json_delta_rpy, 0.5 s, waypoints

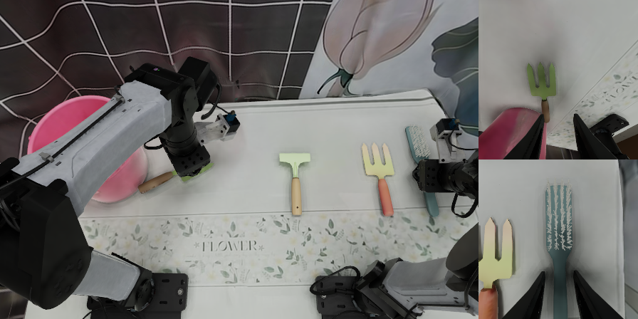R 257 -397 18, 40 0 -92, 0 -100 0, 43. L 247 131 98, -3 5 -100, -86 -52 0, 44. Camera -3 0 700, 40 4 -92, 2 -100 -4

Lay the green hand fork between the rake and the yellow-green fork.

{"right": {"position": {"x": -6.5, "y": 32.3, "z": 63.6}, "rotation": {"roll": 6.3, "pitch": 2.4, "yaw": -5.4}, "grip": 0.48}, "left": {"position": {"x": 11.9, "y": 66.1, "z": 108.8}, "rotation": {"roll": -13.8, "pitch": -9.7, "yaw": 33.6}, "grip": 0.47}}
